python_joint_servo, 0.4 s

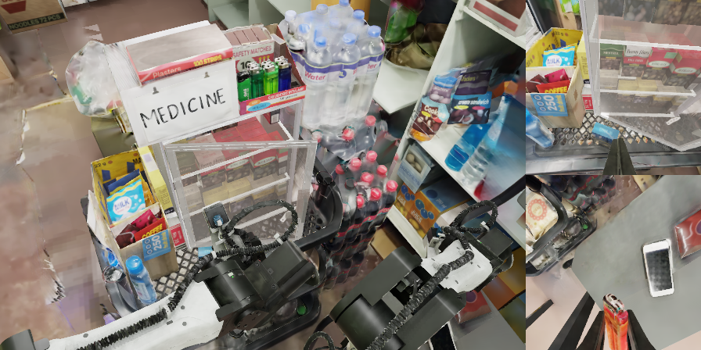R joints -73 75 43 -49 -12 -44, 101 -435 54, 25 -7 -97, -47 -88 -5, 19. L joints -73 91 74 -48 -64 -68, 243 -51 233, 91 8 -40, 13 -99 10, 0. Camera -127 -4 855, 60 -20 -77, -30 -95 1
right.servo_j([-1.275, 1.311, 0.743, -0.860, -0.216, -0.761])
right.gripper.move(0.019)
left.servo_j([-1.277, 1.582, 1.293, -0.830, -1.110, -1.187])
left.gripper.move(0.000)

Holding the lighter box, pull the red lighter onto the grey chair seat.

right.servo_j([-1.375, 1.442, 0.662, -0.684, -0.138, -0.729])
right.gripper.move(0.016)
left.servo_j([-1.224, 1.543, 1.107, -0.472, -1.194, -0.973])
